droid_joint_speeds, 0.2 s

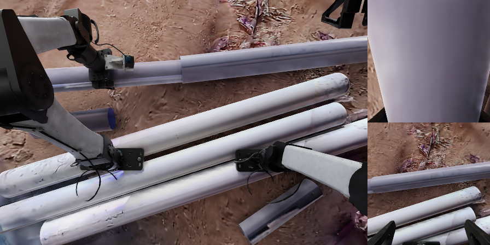R joints -12 78 101 -86 -6 -11, 277 -290 401, 46 2 -89, 1 -100 -1, 95. L joints 10 107 58 -41 5 93, 299 291 65, 1 -9 -100, -99 -13 1, 86. Camera 18 32 687, 18 -2 -98, 1 -100 2

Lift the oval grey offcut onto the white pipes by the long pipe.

[0.00, 0.00, 0.00, 0.00, 0.00, 0.00, 0.00, 0.00, -0.01, -0.02, 0.03, -0.01, -0.01, 0.52]
